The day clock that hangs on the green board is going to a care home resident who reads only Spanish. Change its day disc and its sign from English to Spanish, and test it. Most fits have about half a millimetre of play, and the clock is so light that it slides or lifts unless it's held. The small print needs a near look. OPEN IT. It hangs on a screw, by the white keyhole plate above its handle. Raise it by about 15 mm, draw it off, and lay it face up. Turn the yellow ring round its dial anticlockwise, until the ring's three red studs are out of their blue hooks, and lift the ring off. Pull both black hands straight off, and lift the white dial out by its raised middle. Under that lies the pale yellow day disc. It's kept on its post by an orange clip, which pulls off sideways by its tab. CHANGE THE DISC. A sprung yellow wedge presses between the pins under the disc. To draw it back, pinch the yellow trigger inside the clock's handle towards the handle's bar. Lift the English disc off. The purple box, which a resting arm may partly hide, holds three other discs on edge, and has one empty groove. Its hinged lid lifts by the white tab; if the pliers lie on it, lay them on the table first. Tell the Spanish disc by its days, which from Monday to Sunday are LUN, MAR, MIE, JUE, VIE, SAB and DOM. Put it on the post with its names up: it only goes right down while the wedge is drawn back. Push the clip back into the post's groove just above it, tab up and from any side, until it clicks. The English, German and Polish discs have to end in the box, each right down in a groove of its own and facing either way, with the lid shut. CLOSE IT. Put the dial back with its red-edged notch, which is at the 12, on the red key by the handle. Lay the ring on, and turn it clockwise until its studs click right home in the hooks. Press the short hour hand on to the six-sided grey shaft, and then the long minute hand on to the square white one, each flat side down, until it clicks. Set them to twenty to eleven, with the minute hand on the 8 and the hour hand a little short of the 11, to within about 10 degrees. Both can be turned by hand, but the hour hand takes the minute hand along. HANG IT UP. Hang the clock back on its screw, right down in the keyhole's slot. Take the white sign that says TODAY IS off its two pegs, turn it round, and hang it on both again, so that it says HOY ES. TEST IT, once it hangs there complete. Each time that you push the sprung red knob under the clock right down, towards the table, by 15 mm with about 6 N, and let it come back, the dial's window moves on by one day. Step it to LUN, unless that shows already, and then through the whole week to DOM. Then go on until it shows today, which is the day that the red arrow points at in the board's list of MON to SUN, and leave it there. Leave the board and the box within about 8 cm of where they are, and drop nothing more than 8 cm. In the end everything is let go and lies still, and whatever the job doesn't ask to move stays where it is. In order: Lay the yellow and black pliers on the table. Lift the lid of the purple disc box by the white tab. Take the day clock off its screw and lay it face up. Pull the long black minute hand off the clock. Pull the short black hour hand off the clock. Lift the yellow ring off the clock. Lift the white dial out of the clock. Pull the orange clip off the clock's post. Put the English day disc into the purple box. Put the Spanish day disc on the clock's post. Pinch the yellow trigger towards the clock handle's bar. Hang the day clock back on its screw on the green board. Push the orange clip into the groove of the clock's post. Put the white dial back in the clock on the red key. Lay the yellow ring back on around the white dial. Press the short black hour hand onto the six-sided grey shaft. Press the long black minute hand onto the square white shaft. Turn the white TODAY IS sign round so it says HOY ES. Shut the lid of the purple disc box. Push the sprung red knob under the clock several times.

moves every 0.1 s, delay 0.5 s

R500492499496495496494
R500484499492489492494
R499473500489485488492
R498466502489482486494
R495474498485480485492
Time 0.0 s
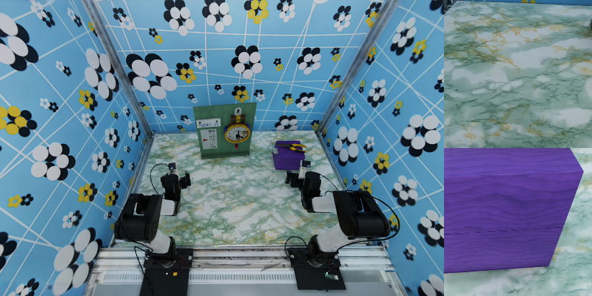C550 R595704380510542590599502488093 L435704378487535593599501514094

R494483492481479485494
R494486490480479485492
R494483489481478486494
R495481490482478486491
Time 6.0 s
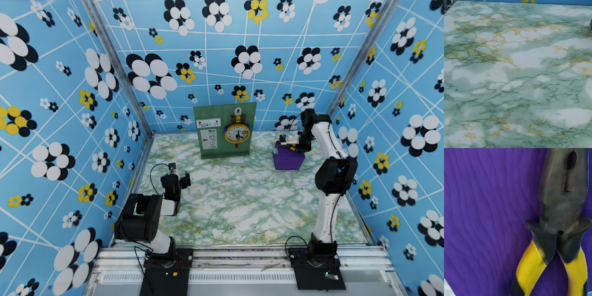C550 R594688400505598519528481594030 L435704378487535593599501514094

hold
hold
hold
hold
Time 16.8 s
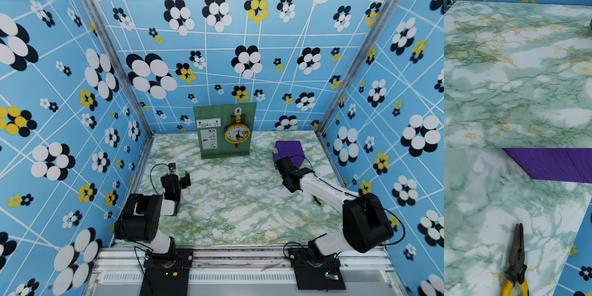C550 R587699364551572546563432537029 L435704378487535593599501514094

R463490524521492482507
R474488519517495487500
R474488519517495487500
R471487521519494487500
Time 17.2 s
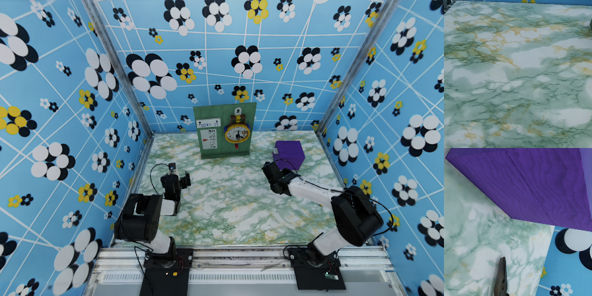C550 R576698371556552565545415529029 L435704378487535593599501514094

R471491528519493485505
R476489531518492486505
R486480526516495492500
R496473524515497496500
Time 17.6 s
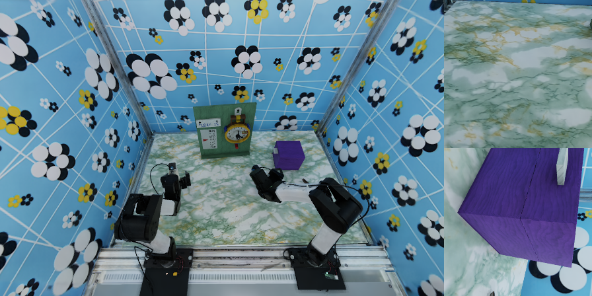C550 R565700377554533577527406521036 L435704378487535593599501514094

R504473523513498498500
R506478523511498499500
R502483522509496499500
R498485519508495500500
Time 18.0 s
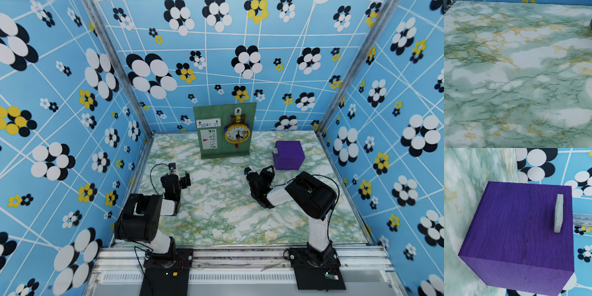C550 R558705383551518584510402514040 L435704378487535593599501514094

R497486517507495500500
R497487516506495500500
R497488515506496501500
R497489514506496501500
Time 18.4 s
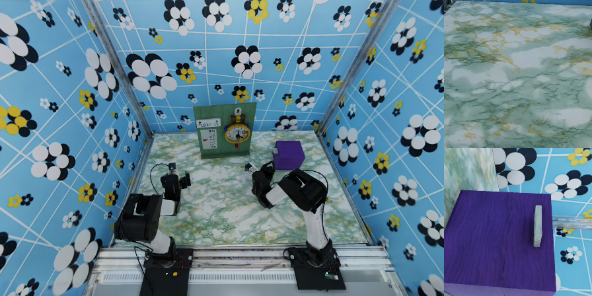C550 R560702389551506586503400505040 L435704378487535593599501514094

R497490513505496501500
R497491511505496501500
R496491509504496501500
R495491507504497501500
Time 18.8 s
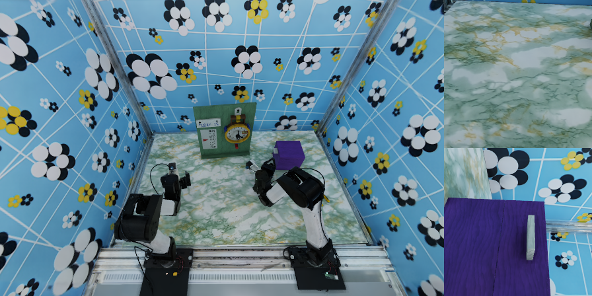C550 R561701393550503587501400503040 L435704378487535593599501514094

R494491506504497501500
R494491506504497502500
R495492506504497502500
R496493505504498502500
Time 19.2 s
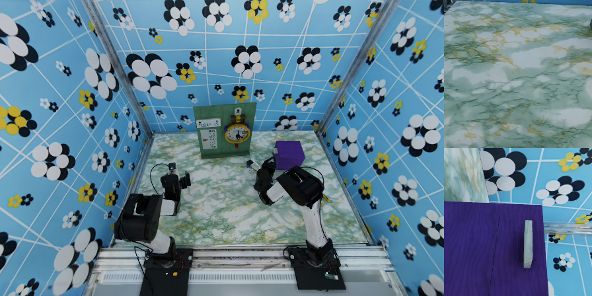C550 R562701395549502587501400502040 L435704378487535593599501514094

R498496503503499501500
R499498501
hold
hold
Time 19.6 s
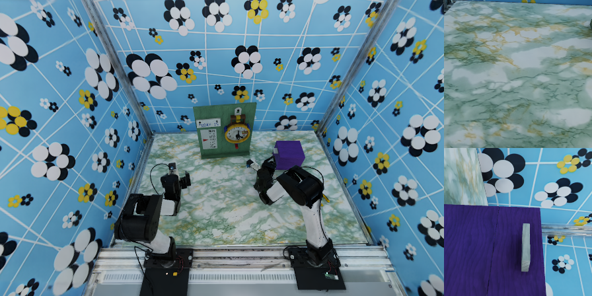C550 R561700396548501588501400501040 L435704378487535593599501514094

hold
hold
hold
R506502509
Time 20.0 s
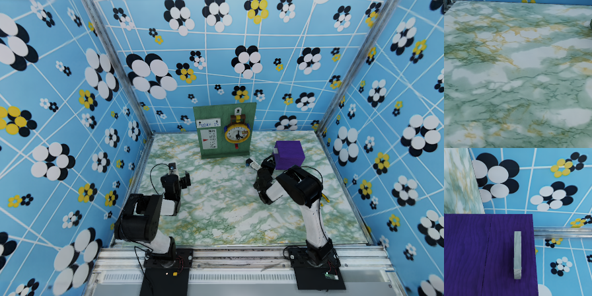C550 R560699397547499588502400498040 L435704378487535593599501514094

R511504519500502500500
R514504524
R513505523
R509505519497499499500
R506506518497498498500
R502506512497498499500
